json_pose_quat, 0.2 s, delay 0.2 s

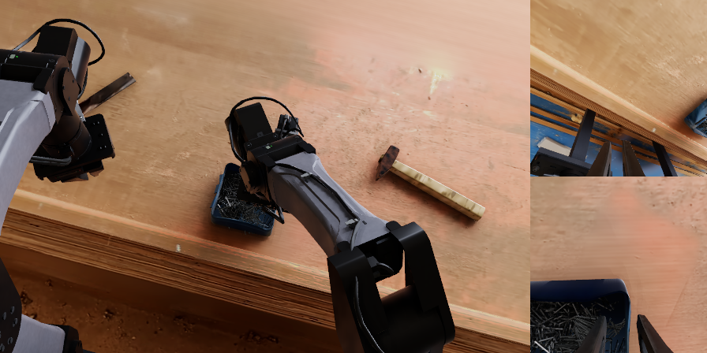R 357 -4 38, 31 -9 -95, 0 -100 9, 30. L 271 271 141, 4 -4 -100, 57 -82 5, 12. Camera -2 -3 872, 42 3 -91, 24 -97 8
{"right": {"position": [0.357, -0.004, 0.038], "rotation": [0.045, 0.987, 0.008, 0.156], "gripper": 0.030}, "left": {"position": [0.271, 0.271, 0.141], "rotation": [0.024, 0.954, 0.297, 0.015], "gripper": 0.012}}

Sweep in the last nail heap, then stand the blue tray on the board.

{"right": {"position": [0.335, 0.005, 0.117], "rotation": [0.033, 0.987, 0.007, 0.157], "gripper": 0.034}, "left": {"gripper": 0.011}}
